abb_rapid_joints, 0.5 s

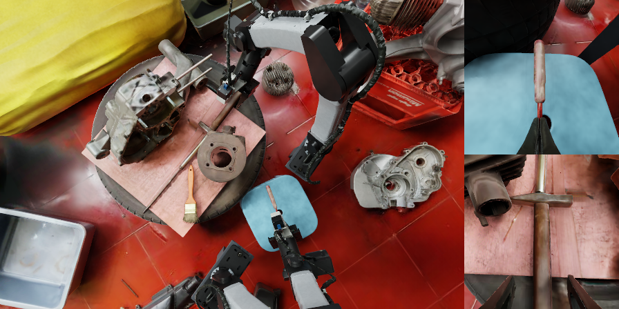R joints -12 110 67 -58 -39 -106, 306 -207 270, -2 64 -77, 100 1 -1, 55. L joints -131 113 29 -2 -48 -100, -49 0 165, 54 -52 -66, -55 -81 20, 4. Camera 150 0 971, 7 -10 -99, -80 -60 0
T_ROB_R: MoveAbsJ [-12.2,109.7,67.0,-58.1,-38.6,-106.0], vmax, fine, tool0;
T_ROB_R: g_MoveTo 55.4;
T_ROB_L: MoveAbsJ [-130.8,113.2,28.9,-1.7,-48.4,-100.2], vmax, fine, tool0;
T_ROB_L: g_MoveTo 3.5;

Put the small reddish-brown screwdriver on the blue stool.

T_ROB_R: MoveAbsJ [-8.9,110.1,61.1,-48.4,-39.0,-100.1], vmax, fine, tool0;
T_ROB_R: g_MoveTo 55.3;
T_ROB_L: MoveAbsJ [-130.4,119.8,28.9,5.5,-48.2,-99.5], vmax, fine, tool0;
T_ROB_L: g_MoveTo 0.0;
